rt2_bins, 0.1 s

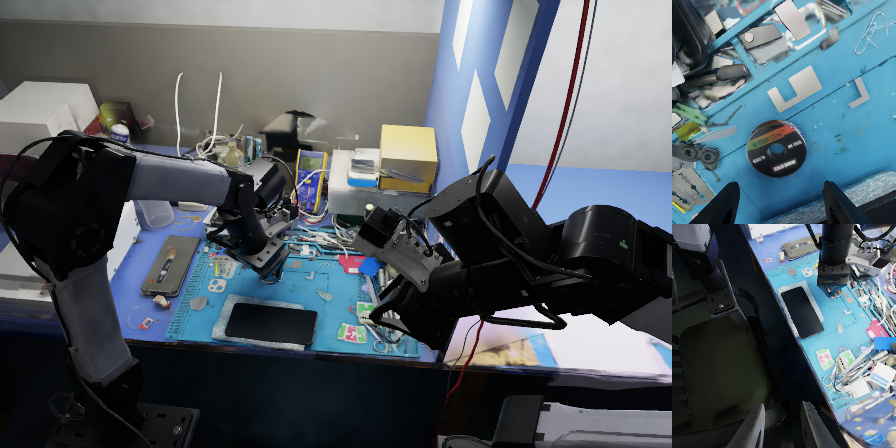R 81 -84 267, 25 65 -72, 93 -38 -1, 28. L 312 139 41, 17 -11 -98, -51 -86 1, 62. Camera -245 -62 709, 72 8 -69, 11 -99 0

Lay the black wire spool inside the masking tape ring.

0 128 128 128 128 128 128 177 128 128 125 128 128 127 82
